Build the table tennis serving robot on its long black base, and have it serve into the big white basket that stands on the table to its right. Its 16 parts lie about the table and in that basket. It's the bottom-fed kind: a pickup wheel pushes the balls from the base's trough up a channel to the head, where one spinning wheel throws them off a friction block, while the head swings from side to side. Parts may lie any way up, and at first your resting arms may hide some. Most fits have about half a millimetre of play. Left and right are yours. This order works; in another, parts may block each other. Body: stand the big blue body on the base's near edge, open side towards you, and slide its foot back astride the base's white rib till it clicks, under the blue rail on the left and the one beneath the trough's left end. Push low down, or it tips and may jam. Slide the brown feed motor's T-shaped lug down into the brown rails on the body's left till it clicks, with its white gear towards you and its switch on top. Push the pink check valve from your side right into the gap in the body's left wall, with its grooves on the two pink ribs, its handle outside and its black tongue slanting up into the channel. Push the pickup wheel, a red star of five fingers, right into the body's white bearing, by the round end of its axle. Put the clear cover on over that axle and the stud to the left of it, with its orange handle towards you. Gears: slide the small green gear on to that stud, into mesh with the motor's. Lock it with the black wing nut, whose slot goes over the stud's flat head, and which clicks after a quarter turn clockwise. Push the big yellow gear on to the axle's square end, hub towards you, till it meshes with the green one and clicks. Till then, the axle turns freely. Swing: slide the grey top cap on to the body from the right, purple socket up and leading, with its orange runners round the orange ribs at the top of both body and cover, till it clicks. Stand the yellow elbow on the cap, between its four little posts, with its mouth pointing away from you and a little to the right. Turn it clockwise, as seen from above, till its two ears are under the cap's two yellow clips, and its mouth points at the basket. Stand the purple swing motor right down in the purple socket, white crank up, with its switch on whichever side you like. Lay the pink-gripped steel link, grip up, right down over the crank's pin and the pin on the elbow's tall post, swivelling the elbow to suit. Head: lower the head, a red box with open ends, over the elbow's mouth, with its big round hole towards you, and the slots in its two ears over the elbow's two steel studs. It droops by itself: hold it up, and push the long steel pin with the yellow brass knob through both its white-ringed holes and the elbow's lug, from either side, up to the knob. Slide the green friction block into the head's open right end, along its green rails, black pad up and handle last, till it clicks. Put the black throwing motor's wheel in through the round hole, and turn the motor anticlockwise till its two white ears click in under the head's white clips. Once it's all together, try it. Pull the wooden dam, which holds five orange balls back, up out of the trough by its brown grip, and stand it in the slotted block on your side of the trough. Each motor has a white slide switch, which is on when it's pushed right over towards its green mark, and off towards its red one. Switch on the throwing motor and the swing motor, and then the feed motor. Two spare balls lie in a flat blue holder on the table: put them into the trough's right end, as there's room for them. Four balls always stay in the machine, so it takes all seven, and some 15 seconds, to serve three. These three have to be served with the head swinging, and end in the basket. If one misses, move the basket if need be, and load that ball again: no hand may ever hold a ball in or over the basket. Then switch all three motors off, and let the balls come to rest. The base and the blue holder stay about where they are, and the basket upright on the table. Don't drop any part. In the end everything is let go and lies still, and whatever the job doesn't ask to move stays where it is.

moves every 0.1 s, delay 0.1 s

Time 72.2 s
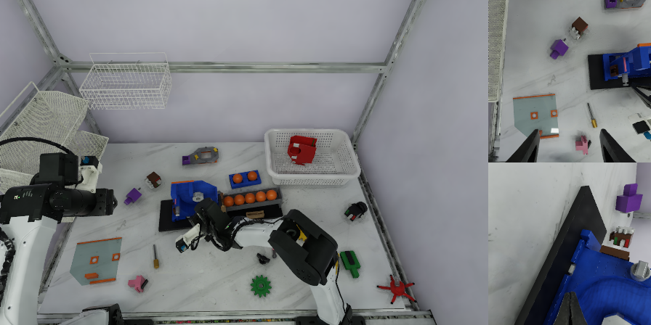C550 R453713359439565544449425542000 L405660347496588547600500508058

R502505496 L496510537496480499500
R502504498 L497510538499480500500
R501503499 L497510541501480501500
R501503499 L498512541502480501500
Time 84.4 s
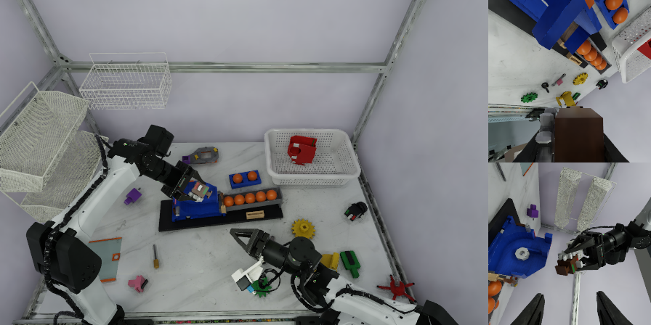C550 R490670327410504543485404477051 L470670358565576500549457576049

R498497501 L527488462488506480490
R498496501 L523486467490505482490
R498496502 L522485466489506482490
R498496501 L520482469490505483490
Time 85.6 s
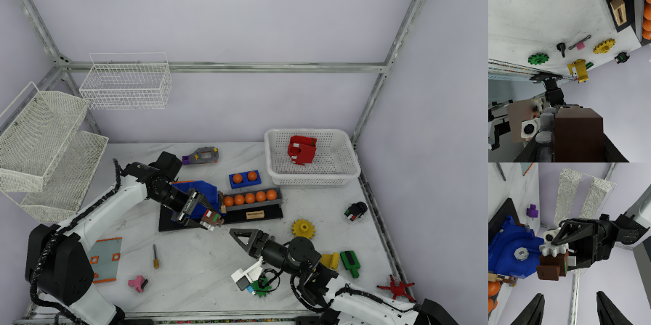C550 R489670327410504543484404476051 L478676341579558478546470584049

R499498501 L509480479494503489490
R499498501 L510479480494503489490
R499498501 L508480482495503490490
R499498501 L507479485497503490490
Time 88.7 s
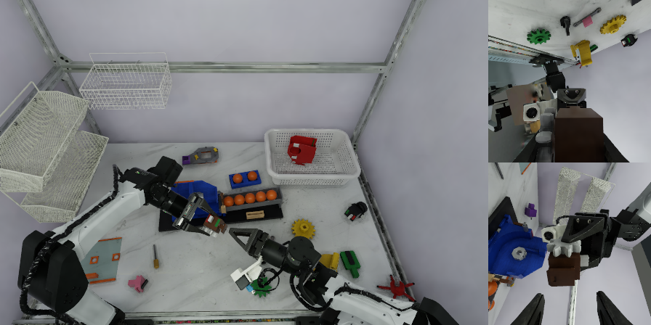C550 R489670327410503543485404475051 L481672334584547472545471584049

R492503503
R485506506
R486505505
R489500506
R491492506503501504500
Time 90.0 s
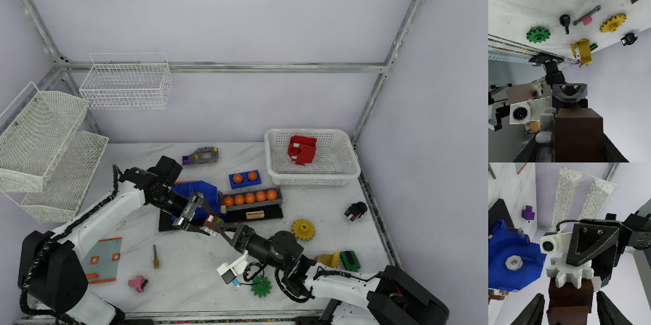C550 R479671332409502542486405474051 L481671334584547472545471584049

R493500504
R496499503
R499499502
hold
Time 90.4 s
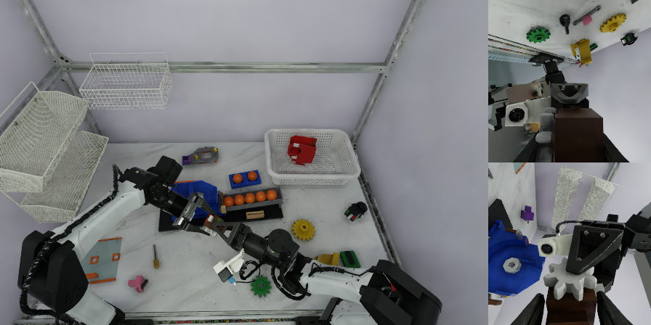C550 R478671332409502542486405474051 L481671334584547472545471584049

hold
hold
R501501500500501500460
R501501500499501500460
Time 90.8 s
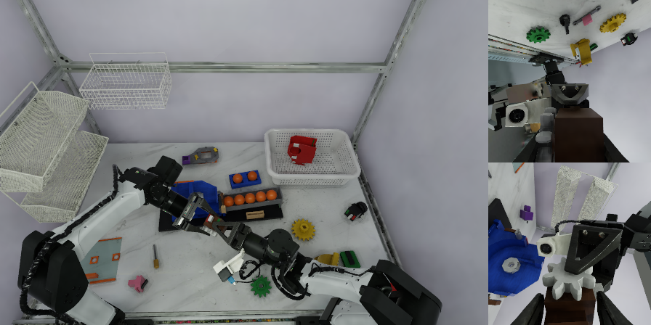C550 R478671333410502543486405474045 L481671334584547472545471584049

R501501500499500500461
R501501500499500500461
R500501500499500500461
hold
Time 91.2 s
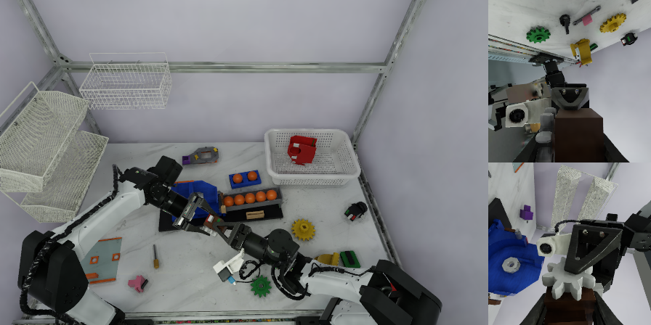C550 R478671333410502543486405474040 L481671334584547472545471584049

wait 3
L500500501500500500514
L500500501500500500513
L500500500500500500512
hold
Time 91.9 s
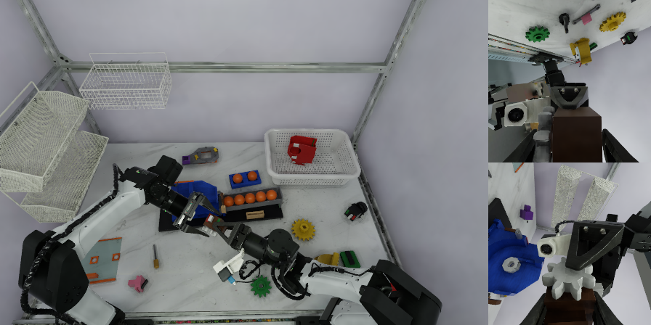C550 R478671333410502543486405474040 L481670334584546471545470584061

L499502500
L499503500
L499503500
L499503500
L499503500
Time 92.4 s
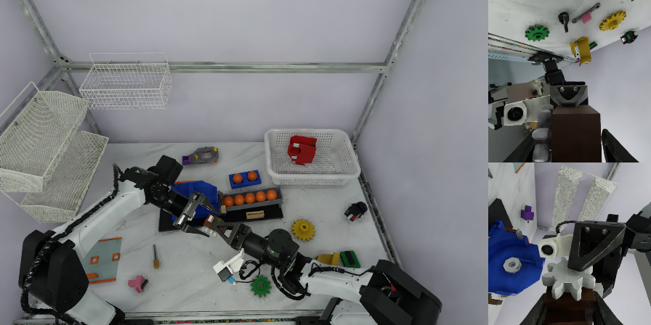C550 R478671333410502543486404475040 L481670334584546471545470584061

L499503500
L499503500
L499503500
L499502500
L499503500
L499502500
L499503500
L499503500
L499503500
L499502500
L499502500
L499503500
L499502500
L499502500
L499503500
L499502500
L499502500
L499502500
L499502500
L499502500
L494498505501499500500
L489493509502499499500
L483489510
L481487510
L482488506
L484490501
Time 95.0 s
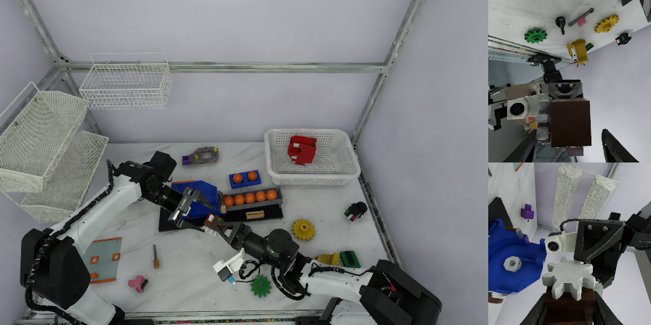C550 R478671333410502544486404475040 L477668337584546473544469585061

L486491499500502500500
L488492497
L489493497498501500500
L489495497
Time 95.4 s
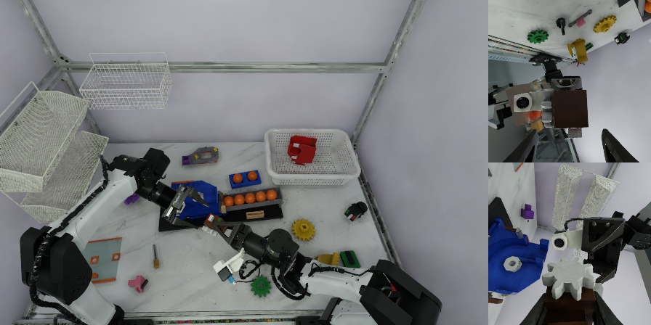C550 R478671333410502544486404475040 L473666338584547473544468584061

L489495498497500501500
L490495499
L493496499
L495498499
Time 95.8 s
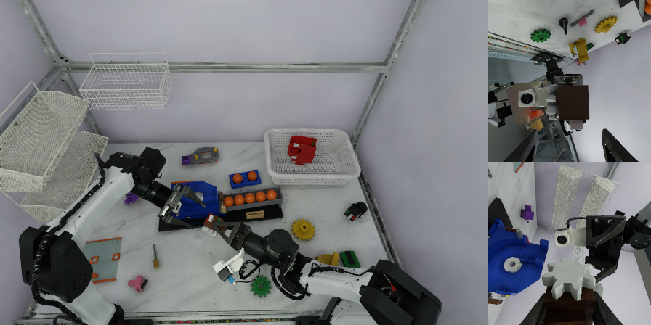C550 R478671333410502543486404475040 L471665338584547472545470584061

L497498499
L497498500
L497498500
L497498501
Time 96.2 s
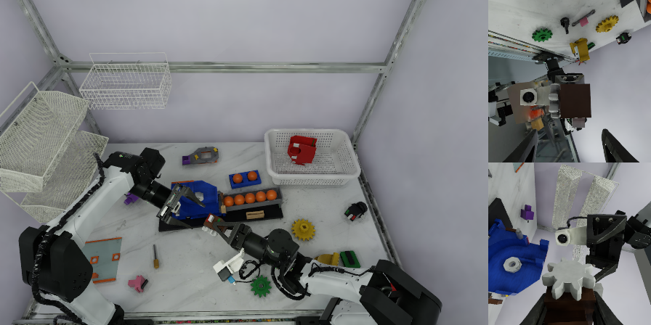C550 R478671333410502543486404475040 L471665337584547472545470584061

L498499501
L498499501
L497499501
L497499501
L498499501
L498499501
L498499501
R494500506499502499490 L497496501502500506500
R490499511498503499490 L497494501503500511500
R488498513497504499490 L497493500504500513500
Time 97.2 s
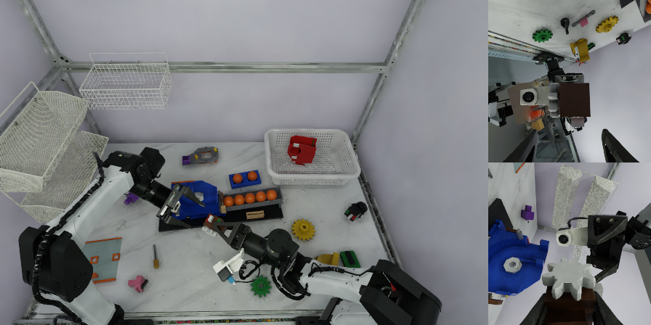C550 R476671333410503543485404475040 L470663338583550473546469583061

R492499511498504500490 L495494499504498517500
R497501507498503500490 L494496498503497519500
R499502505498503500490 L494497498502497517500
R500500505 L493497499503496515500
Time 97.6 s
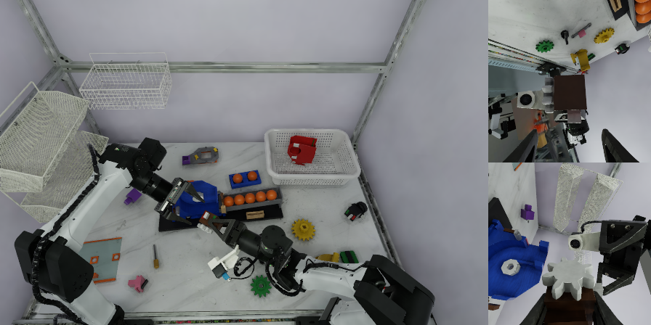C550 R474671335410504544484404476040 L470660339575562477549470581061

R500500504 L492498499502495515500
R499499504 L492496499504495515500
R499499504 L493494500504495513500
R499499504 L495498500506493514500
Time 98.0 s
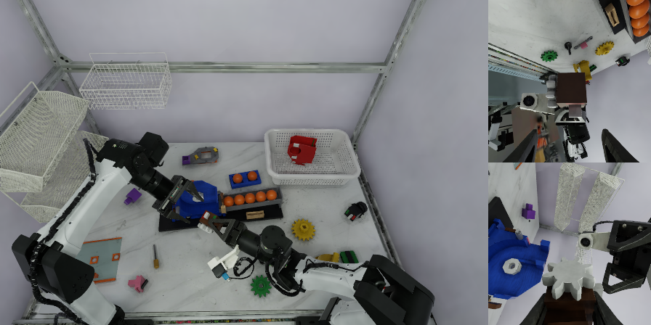C550 R474671335411504545484404477040 L469659339568571482550473582061

R499499504 L498500501509491516500
R499499503 L498499501508493513500
R499499504 L497496502508494508500
R499499503 L494494505506495504500
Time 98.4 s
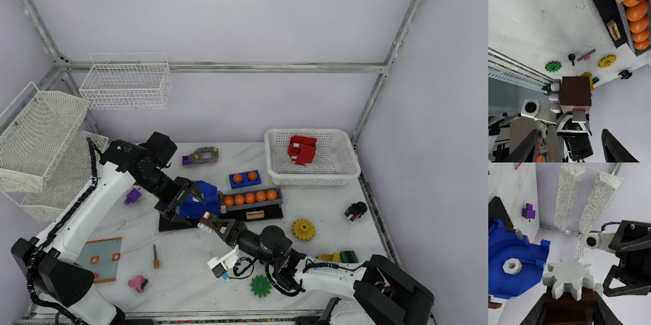C550 R474671335411504545484404477040 L470661338559580486551477583061

R499499503 L495494505505496502500
R499498502 L496494503505498501500
R499498502 L497493503505498501500
R499498502 L497493502505499501500
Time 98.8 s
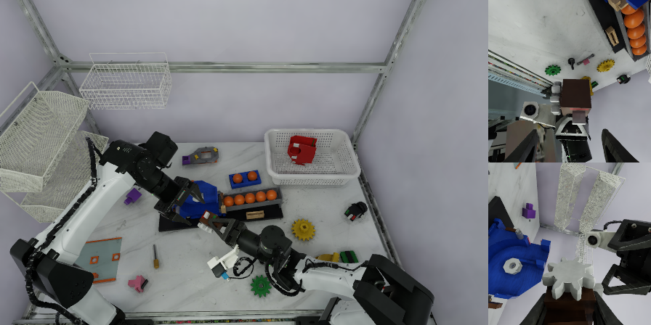C550 R474671335411504545484404477040 L469661338558581488550478584061

R500498502 L497493502504499500500
R500498502 L497492502504499500500
R500499502 L497492502504499500500
R500499502 L498492501504499500500
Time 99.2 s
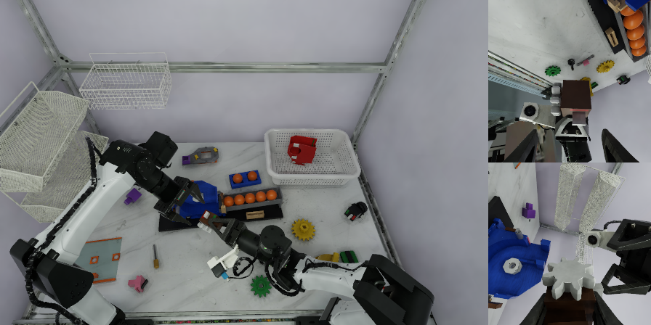C550 R474671335411504546484404478040 L469661339557581488550477584061

R500499502 L497494501504499500500
R500499502 L497494501504499500500
R500499502 L497494501504499500500
R500499502 L498494501504499500500
R500499502 L497494501504499500500
R500499502 L497494501504499500500
R500499502 L497494501504499500500
R500499502 L498494501504499500500
L498494501504499500500
L498494501503499500500
L498495501503499500500
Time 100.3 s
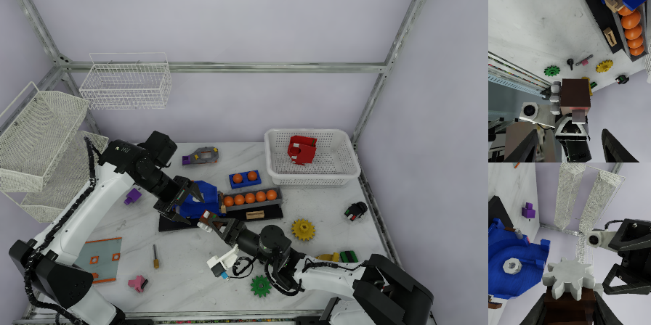C550 R474671336411504546484404478040 L469661339557581489549477584061

L498495501503499500500
L498495501503499500500
L498495501503499500500
L498495501503499500500
L498496501
L499497501
L500498501
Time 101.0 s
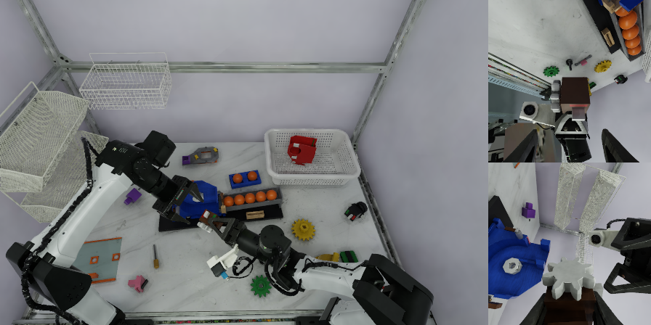C550 R474671336411504546484404478040 L468660338558581491549475583061

hold
hold
L504504501
L506507500
L508510499
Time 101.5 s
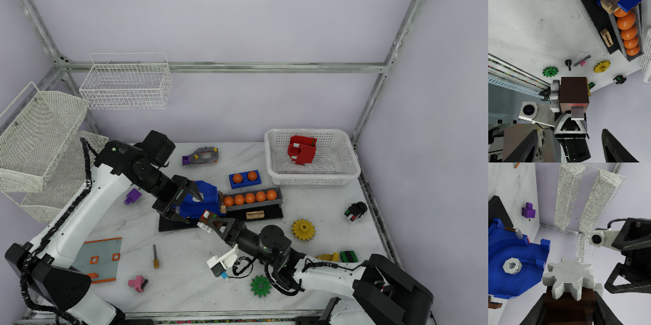C550 R474671336411504546484404478040 L469660339558581492548474584061

L506510498499499500500
L506509499
L506509499
L507510498
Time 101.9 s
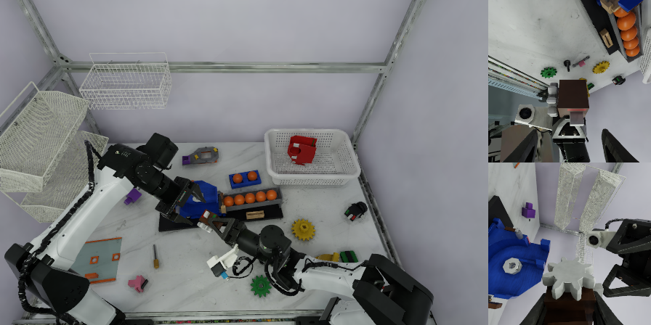C550 R474671336411504546484404478040 L470662339558581493547474584061

L508511497
L506509498
L504507499
L502505500
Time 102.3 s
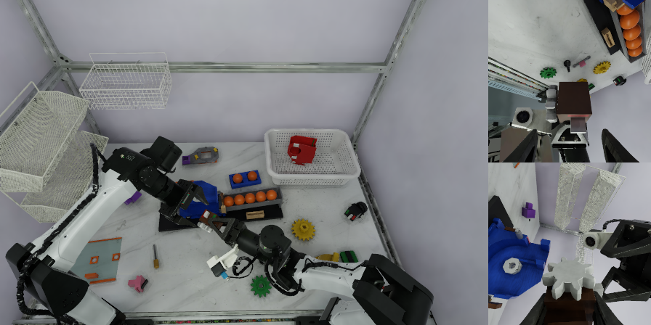C550 R474671336411504546484404478040 L472664339558581493547474584061

L501504499
L501504498
L501505498
L501505498
L501505498
L501505498
L501505497
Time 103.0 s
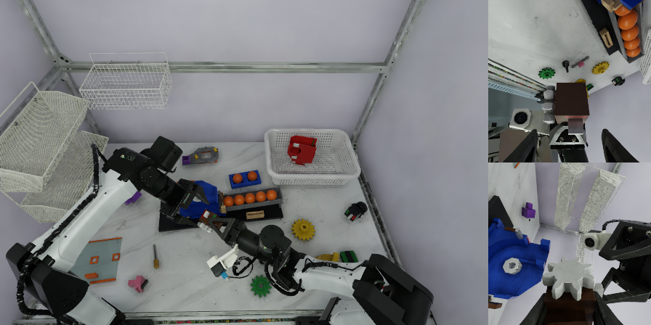C550 R474671336411504546484404478040 L472664339558581493547474584061

L501504498
L500502499
hold
hold
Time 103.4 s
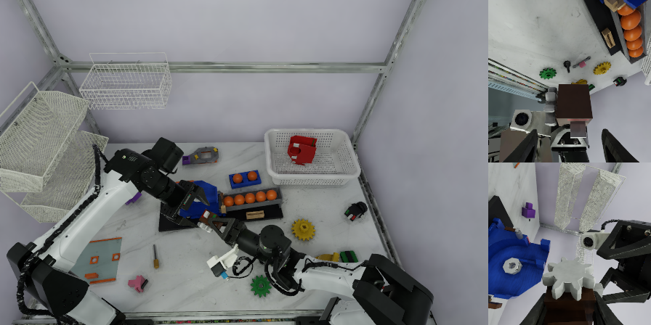C550 R474671336411504546484404478040 L472665338558581492547474584061

L502504499
L505508499
L507511498499500500500
L509511499
L508510501
L507508502
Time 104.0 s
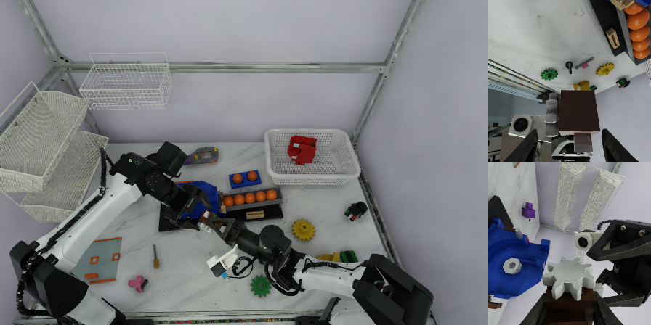C550 R474671336411504546484404478040 L474668338557581491548476584061

L506507502
L506506501
L506507500
L506507500
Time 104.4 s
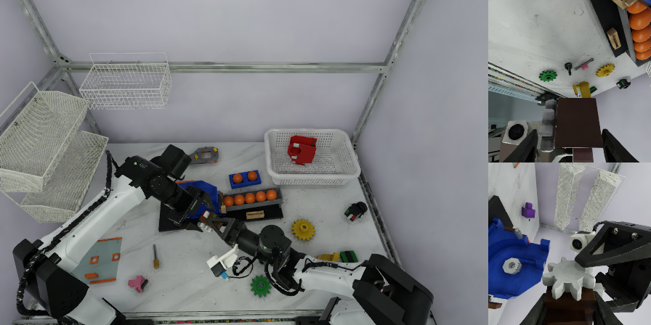C550 R474671336411504546484404478040 L476671338558581491548476585061

L504504501
L503502501
hold
hold
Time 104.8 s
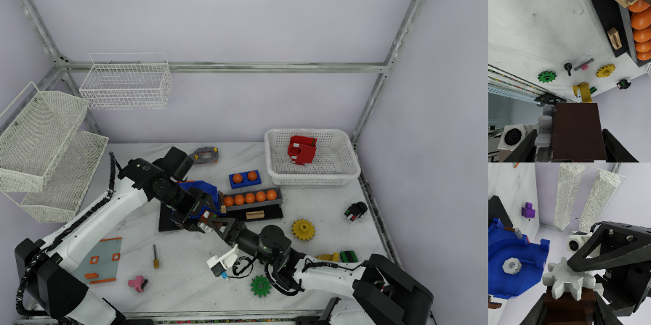C550 R474671336411504546484404478040 L477672338558581492547475585061

hold
hold
L500500500500500499460
L500500500500500499460
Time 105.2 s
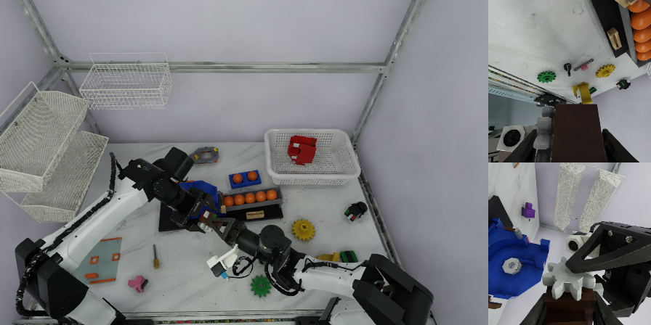C550 R474671336411504546484404478040 L477672338558581492547475585055

L500499500500500499460
L500499500500500499460
L500499500500500499460
hold
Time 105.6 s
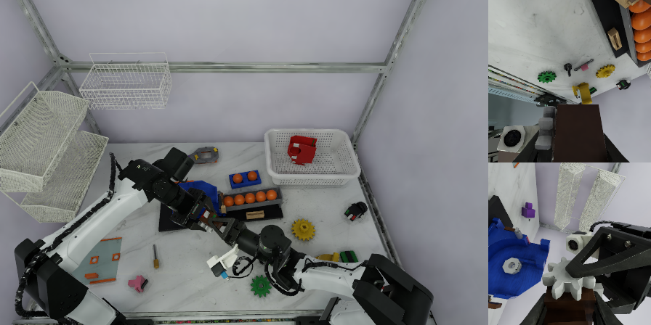C550 R474671336411504546484404478040 L477672338558581492547475585049

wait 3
R500500500500500500514
R500500500500500500513
R500500500500500500512
R500503500 L501498500
R500505500 L502498500
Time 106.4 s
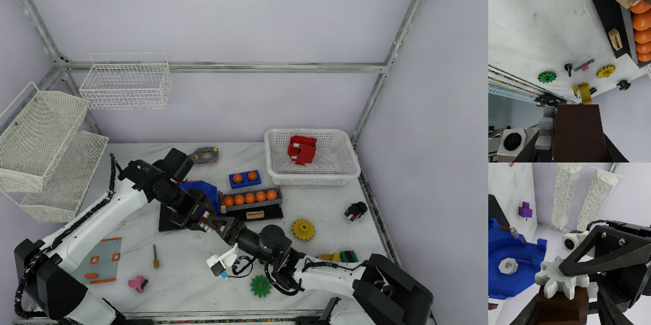C550 R474670336411503546485404477052 L477672337558581492547475585049

R500504500 L502498500
R500504500 L502498500
R500504500 L501498501
R500504500 L501498501
R500504500 L501498501
R500504499 L502498500
R500504499 L502498500
R500504500 L501498500
R501504500 L501498501
R501504500 L501498500
R500504500 L501498500
R500505500 L502498500
R500504499 L501498500
R500504500 L501498500
R500504500 L501498500
R501504500 L502498500
R500504500 L502498500
R500505499 L501498500
R500504499 L501498500
R500504500 L501498500
R501504500 L501498500
R500505500 L501498500
R500504500 L501498500
R500504500 L502498500
R500504500 L501499500
R500504499
R500505500
R501504500
R501504500
R500504500
R500504499
R500504499
R500504500
R501505500
R501504500
R500504500
R500504500
R500504499
R500504500
R500504500
R501504500
R500504500
R500505500
R500504499
R500504500
R500504500
R501504500
R500504500
R500504500
R506502497500499499500
R513500494
R519500489
R522503486
